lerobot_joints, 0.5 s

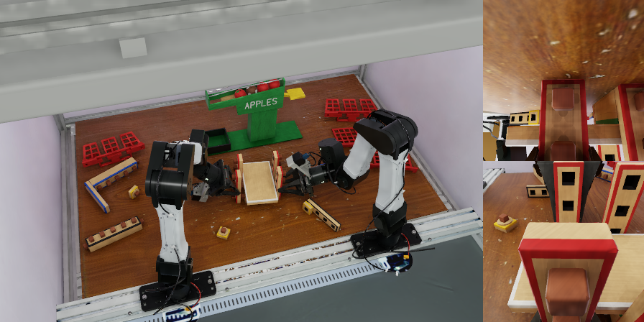R joints 23 103 20 54 -57 -25, 239 -63 54, 14 95 -28, 99 -14 -1, 31. L joints -22 100 56 -33 43 -108, 262 78 58, -10 -70 -71, 99 -15 1, 31. Camera -598 311 1164, 65 -19 -74, -27 -96 1
{"right_j1.pos": 23.1, "right_j2.pos": 103.4, "right_j3.pos": 19.8, "right_j4.pos": 53.9, "right_j5.pos": -57.0, "right_j6.pos": -24.9, "right_grip.pos": 34, "left_j1.pos": -21.6, "left_j2.pos": 100.0, "left_j3.pos": 55.9, "left_j4.pos": -32.9, "left_j5.pos": 43.3, "left_j6.pos": -108.1, "left_grip.pos": 34}

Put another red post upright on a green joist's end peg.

{"right_j1.pos": 23.1, "right_j2.pos": 103.4, "right_j3.pos": 19.8, "right_j4.pos": 54.0, "right_j5.pos": -57.0, "right_j6.pos": -24.9, "right_grip.pos": 0, "left_j1.pos": -22.2, "left_j2.pos": 100.8, "left_j3.pos": 57.0, "left_j4.pos": -35.7, "left_j5.pos": 47.1, "left_j6.pos": -107.3, "left_grip.pos": 0}
